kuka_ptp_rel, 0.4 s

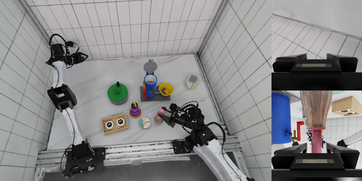R joints 22 16 14 -16 -32 -11, 171 -140 171, 55 79 -27, -82 57 0, 46. L joints 14 146 144 -46 45 0, 624 340 175, 63 -57 -53, 28 80 -53, 47. Camera -121 13 933, 50 -2 -86, -7 -100 -2

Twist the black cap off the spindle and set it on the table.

R: PTP_REL {A1 -13.89, A2 0.26, A3 12.85, A4 -26.94, A5 -5.45, A6 -10.03}
R: GRIP(46.1)
L: GRIP(46.9)
